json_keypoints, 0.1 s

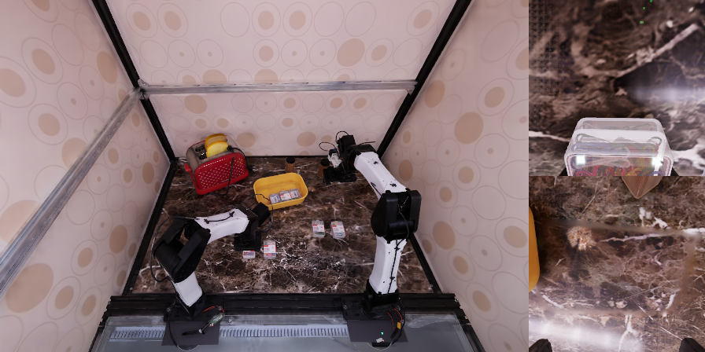R 460 -242 139, 28 8 -96, 17 -98 -3, 79. L 209 125 18, -2 1 -100, 0 -100 -1, 49. Camera -140 57 880, 65 0 -76, 0 -100 -1
{"right": {"points": [426.4, -252.2, 253.9, 451.8, -193.6, 140.9, 468.6, -291.1, 137.4]}, "left": {"points": [211.2, 123.5, 138.3, 209.3, 90.3, 18.0, 209.2, 158.9, 18.6]}}

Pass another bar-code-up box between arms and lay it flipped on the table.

{"right": {"points": [426.4, -252.3, 253.9, 451.7, -193.3, 140.9, 468.7, -291.6, 137.4]}, "left": {"points": [212.0, 123.2, 141.6, 209.1, 72.9, 21.3, 208.9, 174.9, 21.9]}}
